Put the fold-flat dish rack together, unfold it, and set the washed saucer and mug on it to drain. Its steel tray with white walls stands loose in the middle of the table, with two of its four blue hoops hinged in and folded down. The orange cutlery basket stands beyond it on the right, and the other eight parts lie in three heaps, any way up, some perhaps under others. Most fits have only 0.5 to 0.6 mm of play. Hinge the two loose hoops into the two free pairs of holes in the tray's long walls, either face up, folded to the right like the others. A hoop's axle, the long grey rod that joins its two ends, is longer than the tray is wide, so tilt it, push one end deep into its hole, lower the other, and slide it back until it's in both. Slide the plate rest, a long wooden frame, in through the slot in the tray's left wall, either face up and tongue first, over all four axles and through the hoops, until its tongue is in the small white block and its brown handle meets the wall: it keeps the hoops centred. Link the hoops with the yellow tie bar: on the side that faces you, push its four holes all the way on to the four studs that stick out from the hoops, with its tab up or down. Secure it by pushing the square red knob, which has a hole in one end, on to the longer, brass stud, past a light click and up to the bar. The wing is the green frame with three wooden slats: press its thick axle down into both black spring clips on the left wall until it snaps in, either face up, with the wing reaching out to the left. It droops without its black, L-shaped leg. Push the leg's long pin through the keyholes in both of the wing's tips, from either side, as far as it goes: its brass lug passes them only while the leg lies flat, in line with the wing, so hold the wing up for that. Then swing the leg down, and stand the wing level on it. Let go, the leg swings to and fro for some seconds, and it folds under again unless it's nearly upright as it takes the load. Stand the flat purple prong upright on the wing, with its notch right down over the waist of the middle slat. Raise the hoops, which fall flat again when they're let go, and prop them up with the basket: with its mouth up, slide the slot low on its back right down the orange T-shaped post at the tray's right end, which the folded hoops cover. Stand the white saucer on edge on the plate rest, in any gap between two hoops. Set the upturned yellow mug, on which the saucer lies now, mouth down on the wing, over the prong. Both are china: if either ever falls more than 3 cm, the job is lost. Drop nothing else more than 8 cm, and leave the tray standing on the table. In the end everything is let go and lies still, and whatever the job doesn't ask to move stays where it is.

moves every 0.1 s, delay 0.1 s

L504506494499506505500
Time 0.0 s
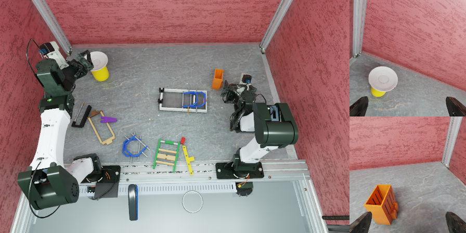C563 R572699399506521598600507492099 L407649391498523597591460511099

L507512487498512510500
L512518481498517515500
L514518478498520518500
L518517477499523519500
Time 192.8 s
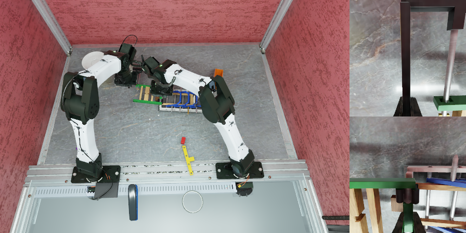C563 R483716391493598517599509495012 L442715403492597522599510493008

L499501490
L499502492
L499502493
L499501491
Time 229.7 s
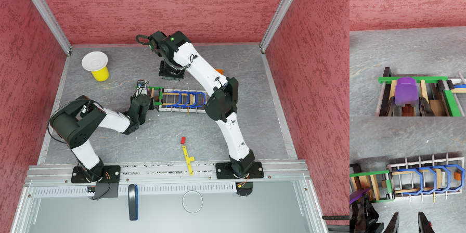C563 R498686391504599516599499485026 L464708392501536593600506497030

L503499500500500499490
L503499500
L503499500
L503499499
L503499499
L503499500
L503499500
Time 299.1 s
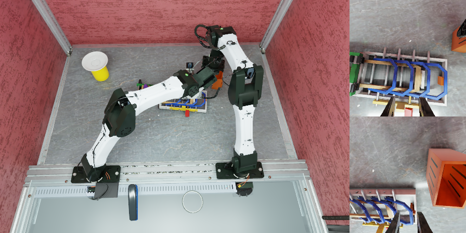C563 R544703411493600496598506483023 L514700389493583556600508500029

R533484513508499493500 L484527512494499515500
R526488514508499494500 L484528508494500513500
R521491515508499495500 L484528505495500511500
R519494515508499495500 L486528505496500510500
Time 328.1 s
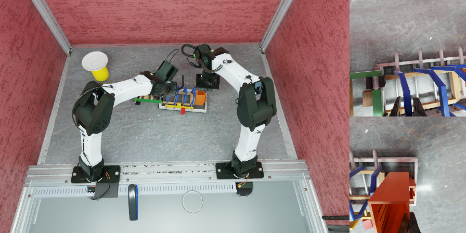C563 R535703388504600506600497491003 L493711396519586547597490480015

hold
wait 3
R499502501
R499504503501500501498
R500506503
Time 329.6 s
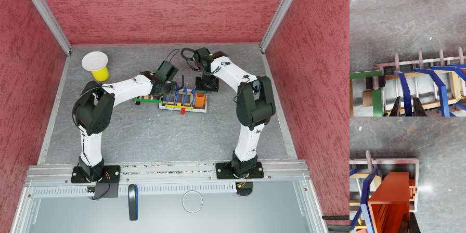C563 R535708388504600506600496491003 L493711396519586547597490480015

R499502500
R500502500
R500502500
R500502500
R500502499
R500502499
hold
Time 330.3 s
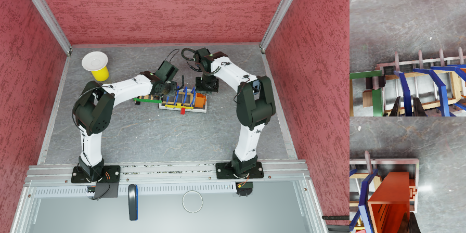C563 R536709388504600506600497491003 L493711396519586547597490480015

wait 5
R500501500 L502500500500499502500
L504500501500498503500
R500501500500500500524 L503500501500498503519
R500500500500500500524 L503499502501499502519
R500500500500500500517 L502498501501499501510
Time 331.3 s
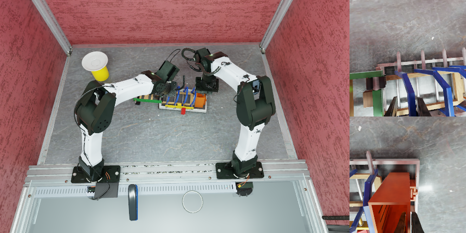C563 R535710388503600505600497491025 L493712396516587547598492481033

R500495501 L502497502
R500494501 L503497501
R500494501 L503497501
R500494501 L503497501
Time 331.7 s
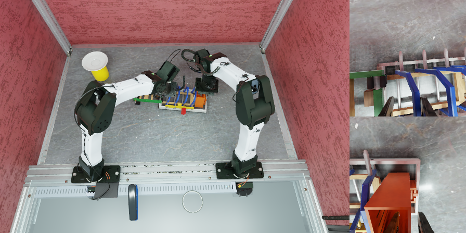C563 R535710388503600504600497491025 L493712396515587547598493482033

R500494501 L502498502
R502485496499500499500 L497485502
R504475490497500498500 L493471502
R502466496499500499500 L479463506501501507500
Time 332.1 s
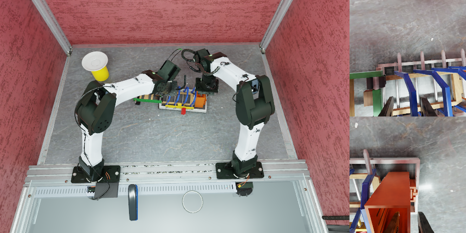C563 R536709387504600503600497491025 L493710396515587547598493482033

R500463501502500501500 L465460508501503513500
R500472501 L452465510502504519500
R501484498 L443471510502505523500
R502493495 L454479505502505519500
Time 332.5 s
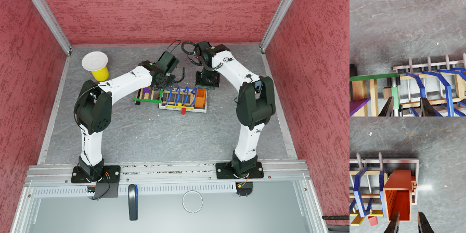C563 R535700389503600506600498491025 L485702400504588547598506480033

R502496496 L456480504502506520500
R502495498 L455478506503506520500
R501495498 L462477507503505516500
R501495499 L458477510504505517500
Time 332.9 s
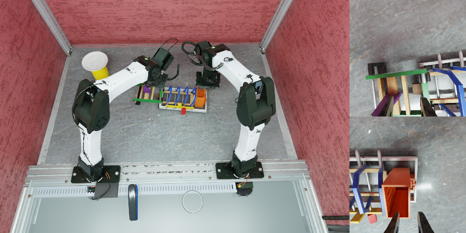C563 R535700388503600504600497491025 L475701401491588546594523476033

R500496500 L455477510504505519500
R500497501 L462479508504505516500
R500498501 L458478509504505517500
L455478510504505519500
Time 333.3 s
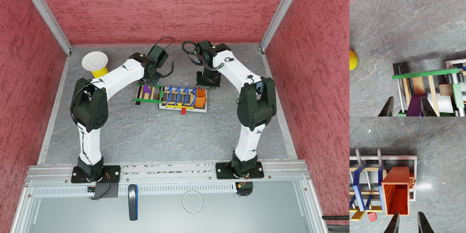C563 R536699388503600505600497491025 L464699404477585547587540472033

L462480507504504516500
L457482507503504518500
L454485506503505520500
L461487504502504516500
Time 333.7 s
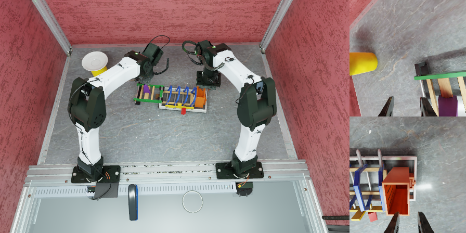C563 R536699388503600505600498491025 L453697406464579550578555469033

L457486507503504518500
L456485511505505519500
L464485508505504516500
L460485510505504517500
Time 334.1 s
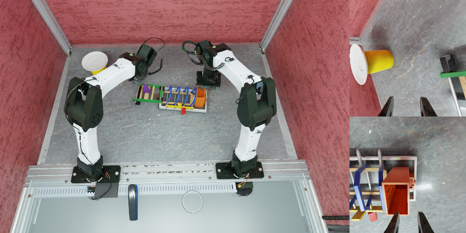C563 R536699388503600505600498491025 L441698408452572550565567465033

L459484512506505519500
L465485510505504515500
L462486511505504517500
L464485512506505516500
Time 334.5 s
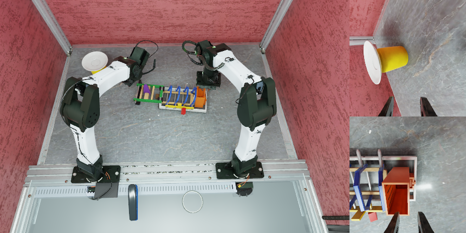C563 R536699388503600505600498491025 L433698410444565552553576463033

L466487510506504515500
L469488511506503513500
L475486513506503509500
L479487512506502507500
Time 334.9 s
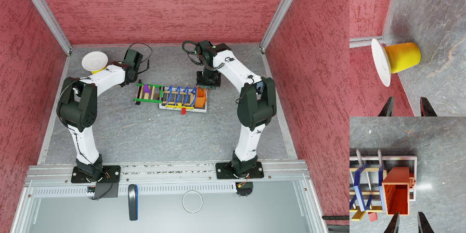C563 R536699388503600505600498491025 L423700413438556555539583461033

L481488510506501505500
L483490508505501504500
L485492506504501504500
L485493505504501503500
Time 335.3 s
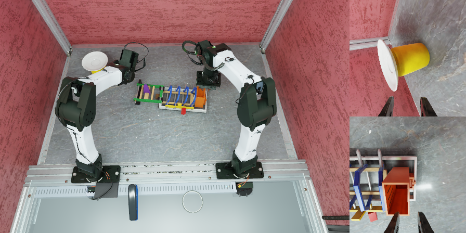C563 R536699388503600505600498491025 L420699415436552557535585462033

L486494504503500503500
L486495504503500503500
L488494503503500503500
L490496501503500502500
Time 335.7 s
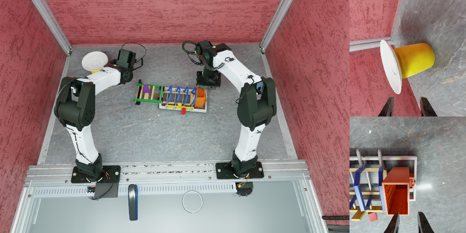C563 R536699388503600505600498491025 L417699417435549558532587463033

L491497500
L492496499
L492496499
L492496498
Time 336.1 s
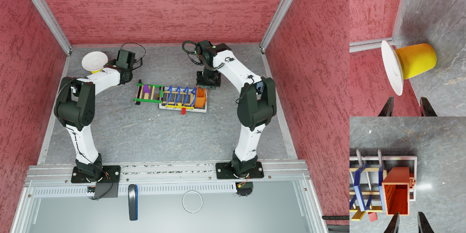C563 R536699388503600505600498491025 L417699417435548559531587463033

L494495498
L497493500
L499492501
L500493500
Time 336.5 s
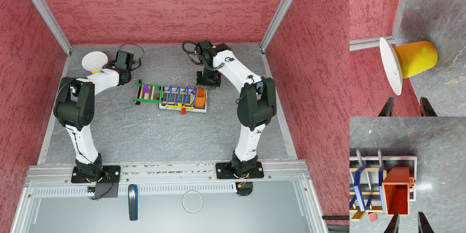C563 R536699388503600505600498491025 L415699417434548559531588463033

L500496500
hold
hold
hold
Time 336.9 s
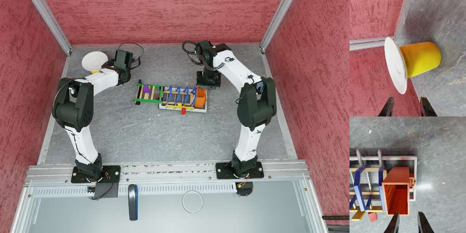C563 R536699388503600505600498491025 L415698417434547559531588465033

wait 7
L495504505
L491506510
L489508513500500501500
L492509515
L497511515
L499510514
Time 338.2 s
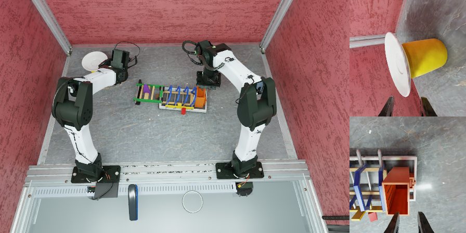C563 R536699388503600505600498491025 L410699418432546558530589465033

L499508514501503499500
L498508514
L498509513
L499511512
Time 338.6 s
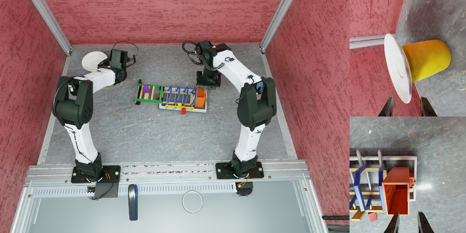C563 R536699388503600505600498491025 L408699420432545558530589466033

L501511510
L503510508
L504509507
L504508507
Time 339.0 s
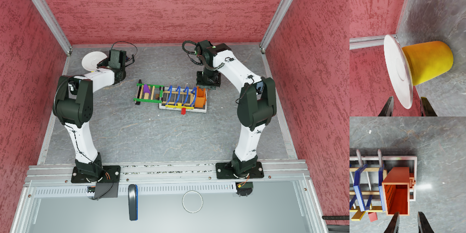C563 R536699388503600505600498491025 L408700421433545559530589466033

L503508506
L503509506
L503507505
L502503504
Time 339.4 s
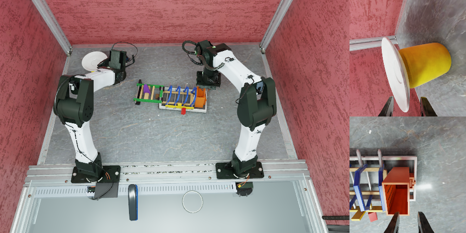C563 R536699388503600505600498491025 L408702422434546559530589465033

L501499503
L500497502
L500497502
L500498501
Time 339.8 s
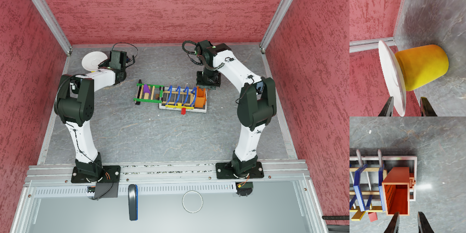C563 R536699388503600505600498491025 L409703422434546560530588464033

hold
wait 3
L499501501
L498501503
L497502504
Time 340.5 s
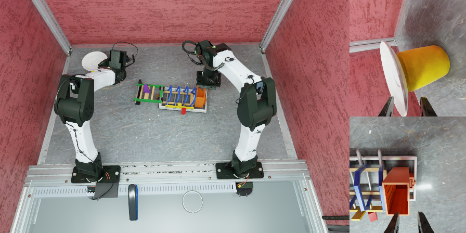C563 R536699388503600505600498491025 L409702423434546560530589465033

L497504503
L498504502
L499503501
L500502501499500500466
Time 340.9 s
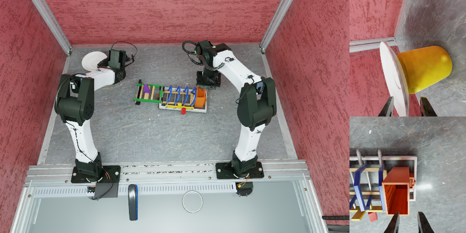C563 R536699388503600505600498491025 L408703423434546560530589465033

L500502500499500500466
L500502500499500500487
L500503498498500500493
L500502498499500500493
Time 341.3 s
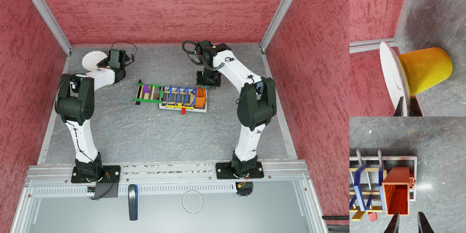C563 R536699388503600505600498491025 L408702424434546560531589465007

L500502498499500500493
L499500496497500500493
L499498494495500501493
L499488496497500500493
L500478499500499500493
L500479499
L500480500
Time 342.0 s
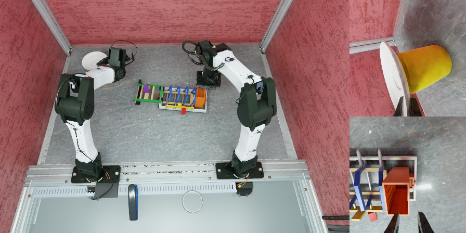C563 R536699388503600505600498491025 L408702423434548558530587461007

L500481500504499499493
L500481501505499499493
L500481501505499499493
L500481501506499499493
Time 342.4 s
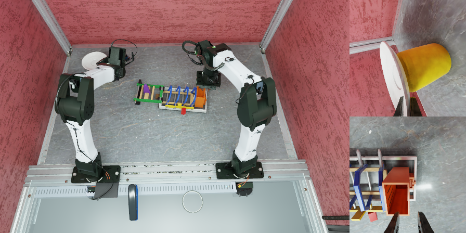C563 R536699388503600505600498491025 L408702423434549557530587460007

L500481501506499499493
L500482502506499499493
L500486502505500499493
L500492502503500500493
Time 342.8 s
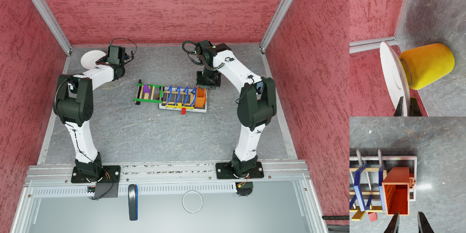C563 R536699388503600505600498491025 L408698423434548558531588463007

L500497502
hold
hold
hold
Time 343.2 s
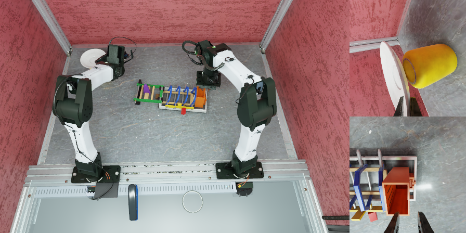C563 R536699388503600505600498491025 L408697423434547559531588464007

hold
hold
hold
L499502499
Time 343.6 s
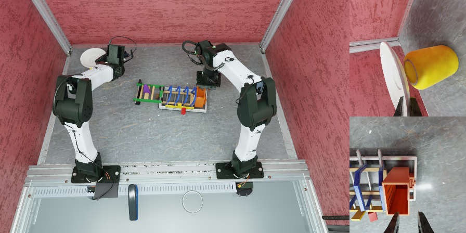C563 R536699388503600505600498491025 L408697424435547560531588465007

L499502499
R510500497501503500500 L512497494502502496493
R520500493501506500500 L526491488504504492493
R526501490500508500500 L534488484506505488493
R530503487499509499500 L543486480507506485493
R530505487499509499500 L545490479506507482493
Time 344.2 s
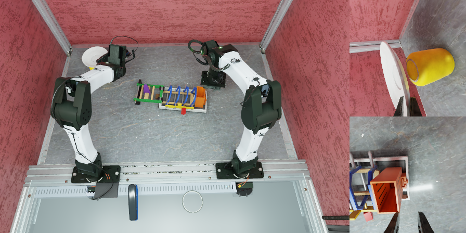C563 R543697386502600507599499484025 L415691422439546565536589471007

R527507487498508499500 L539498479504506483493
R517506491499505499500 L539502477502506483493
R507505495 L541503476501506482493
R502506496 L539503478501506483493
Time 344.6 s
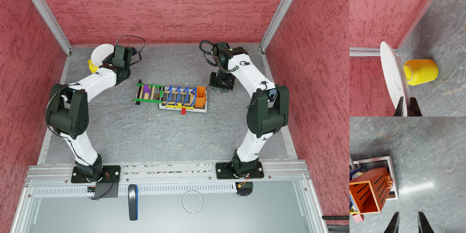C563 R550697384503600507597499477025 L427686417450548572547585476007

R501506497 L541501477501507482493
R501506496 L541501476500507482493
R501506496 L539503477499506483493
R501505496 L541503476498507482493
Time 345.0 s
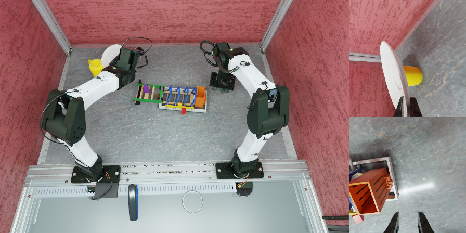C563 R550698384503600506597498477025 L439682412463550578558578477007

R501503498 L542504475498507481493
L538505476497506483493
L540504476497506482493
L541504475496506481493
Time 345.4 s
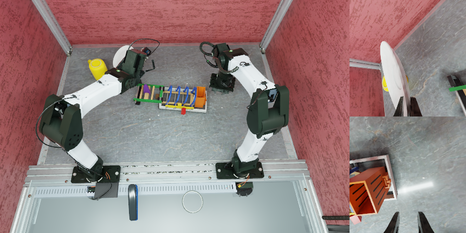C563 R550699384503600506597498477025 L449680408474552581567570476007

L539504476496506483493
L541502476495506482493
L542500476495506481493
L539500478495506482493
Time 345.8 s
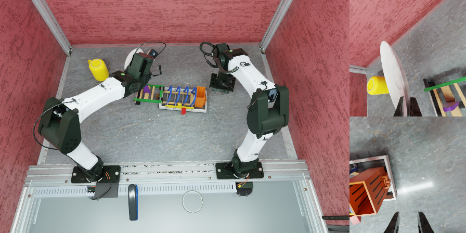C563 R550699384504600506597498477025 L462680402488556582577557471007

L542496477495506481493
L544493477495506480493
L542492479495506481493
L543493478494507481493
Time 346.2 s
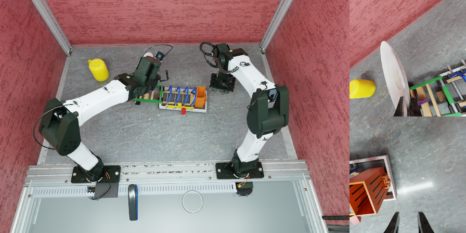C563 R550699384504600506597498477025 L475679397502558581583544466007

L544494477493507481493
L542495477493506482493
L544496476492507482493
L545499476490507482493
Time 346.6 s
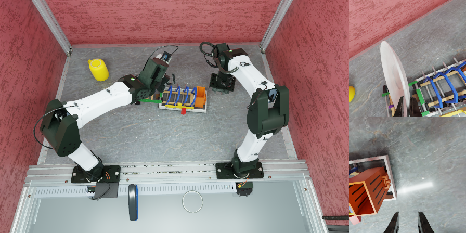C563 R550699384504600506597498477025 L486676392516559579588529461007

L543501478490506484493
L543506478489507485493
L540514480489506487493
L536519482489506489493
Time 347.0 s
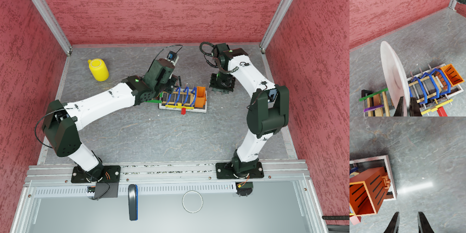C563 R550699384504600506597498477025 L496673387528559576589514457007

L533517484490506491493
L526512488493505492493
L519512493495504494493
L514513496496503495493
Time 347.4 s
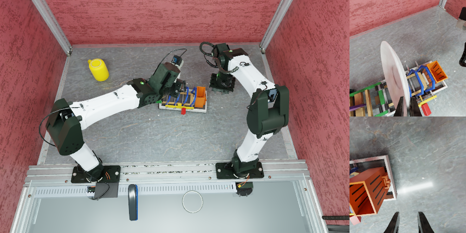C563 R550699384504600506597498477025 L502676384534561572589504454007

L511518496496503497493
L508522496496503498493
L506527496496503500493
L505527496496503500493
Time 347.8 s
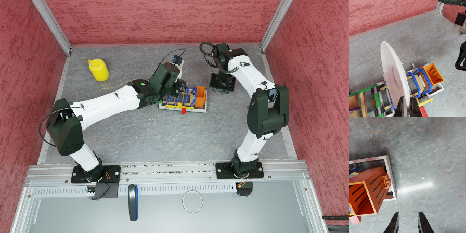C563 R550699384504600506597498477026 L503677384536560572589502454007

L506524496496503499493
L507520496496503499493
L508517496496504499493
L507516496496503500493
